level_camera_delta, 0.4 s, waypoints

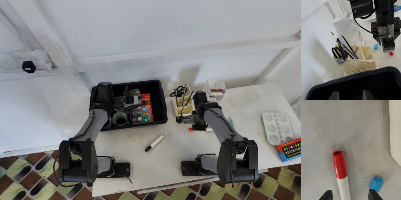R 239 841 310, 8 99 10, 8 -10 99, 43. L -49 686 375, 96 21 19, 10 39 -92, 30. Camera 900, -1 87 49, 100 2 0

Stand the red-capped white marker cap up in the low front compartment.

R505503491488492489501 L500500500500500500499
